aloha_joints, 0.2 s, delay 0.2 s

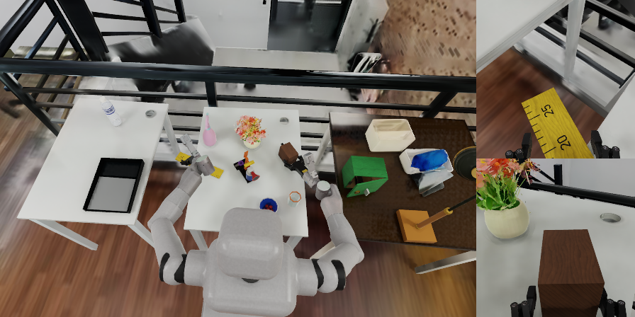R joints 30 33 -39 -58 41 -5 21, 630 -225 50, 83 49 -25, 51 -86 0, 69. L joints -45 28 48 -68 -88 13 73, 614 329 47, 56 50 -67, 66 -75 -1, 69. Camera -130 26 1279, 52 3 -85, 5 -100 0
[-0.779, 0.483, 0.832, -1.191, -1.532, 0.233, 1.271, 0.99, 0.516, 0.575, -0.680, -1.008, 0.720, -0.096, 0.371, 0.99]

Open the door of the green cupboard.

[-0.855, 0.318, 0.825, -0.910, -1.483, 0.082, 1.319, 1.00, 0.282, 0.787, -0.580, -1.380, 0.825, -0.010, 0.192, 0.40]
